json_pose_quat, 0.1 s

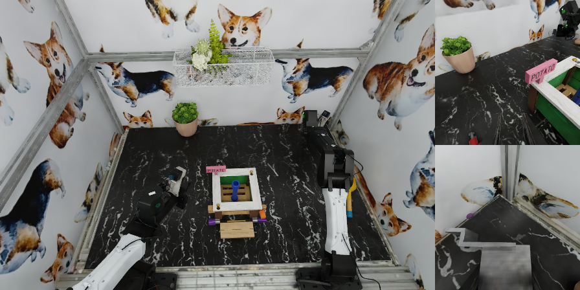R 643 -462 49, 54 -60 -59, -75 -67 0, 46. L 297 172 188, 84 -47 -27, -50 -86 -7, 24. Camera -130 61 891, 64 -1 -76, -3 -100 -1
{"right": {"position": [0.643, -0.462, 0.049], "rotation": [0.185, 0.812, -0.365, 0.416], "gripper": 0.046}, "left": {"position": [0.297, 0.172, 0.188], "rotation": [0.129, 0.762, -0.228, 0.592], "gripper": 0.024}}

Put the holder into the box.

{"right": {"position": [0.644, -0.461, 0.054], "rotation": [0.180, 0.810, -0.368, 0.420], "gripper": 0.000}}
